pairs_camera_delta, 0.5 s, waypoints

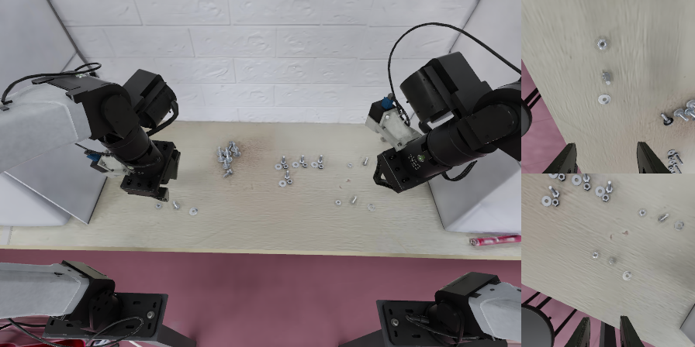R 228 5 498, -14 29 95, 91 -35 24, 26. L -188 26 548, 9 48 87, 17 -87 46, 50. Camera 569, -1 -60 -80

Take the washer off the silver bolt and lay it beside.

done
